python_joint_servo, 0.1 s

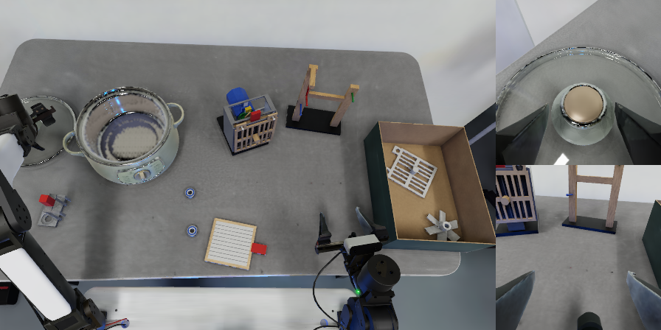R joints 2 1 1 -14 -7 -1, 235 -274 102, 95 14 -28, 14 -99 -2, 87. L joints 24 121 83 -3 -11 -12, 504 559 62, 58 49 -65, 65 -76 1, 65. Camera 15 -4 852, 42 -6 -90, -1 -100 6
right.servo_j([0.041, 0.012, 0.016, -0.239, -0.119, -0.022])
right.gripper.move(0.087)
left.servo_j([0.418, 2.110, 1.445, -0.048, -0.199, -0.216])
left.gripper.move(0.065)

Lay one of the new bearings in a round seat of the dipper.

left.servo_j([0.395, 1.987, 1.453, -0.171, -0.218, -0.225])
left.gripper.move(0.050)
